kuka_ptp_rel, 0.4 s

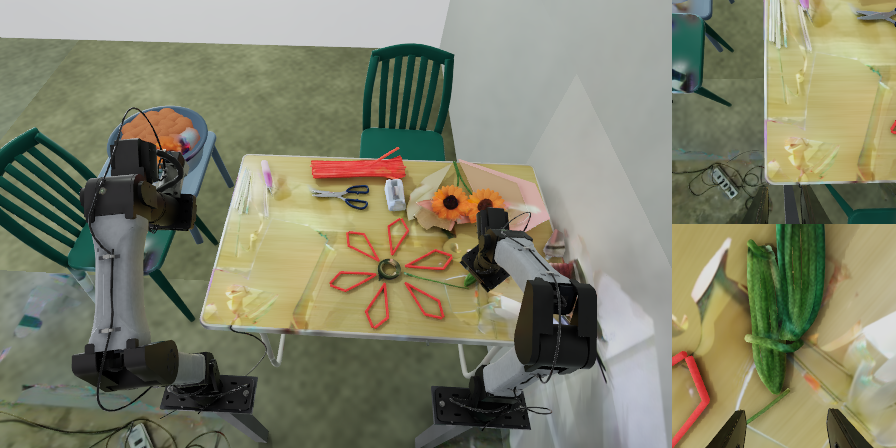R joints -1 90 55 -43 9 51, 307 -342 71, 21 -15 -97, -79 -61 -7, 51. L joints 10 77 101 -85 6 9, 274 339 331, 48 -3 -87, -1 -100 2, 21. Camera -185 1 985, 57 3 -82, 5 -100 -1

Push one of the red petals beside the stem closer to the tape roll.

R: PTP_REL {A1 6.27, A2 -5.71, A3 -4.76, A4 -3.03, A5 -1.94, A6 4.20}
R: GRIP(36.5)
L: GRIP(21.9)
